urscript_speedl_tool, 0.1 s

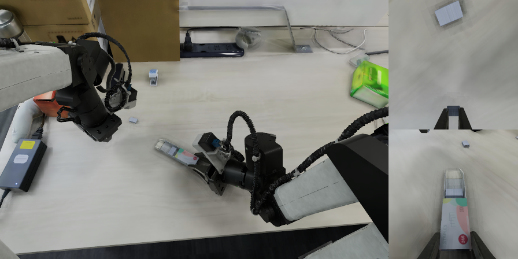R 32 526 229, -78 46 43, 49 1 87, 31. L -194 502 283, 1 100 2, 80 1 -61, 11. Camera 543, 5 85 52, 100 -5 0

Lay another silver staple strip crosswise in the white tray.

speedl(in_tool([0.000, 0.000, 0.000, 0.00, 0.00, 0.00]), a=5) # right
rq_move(179) # right
speedl(in_tool([0.073, 0.098, -0.041, -0.03, -0.01, -0.04]), a=5) # left
rq_move(239) # left
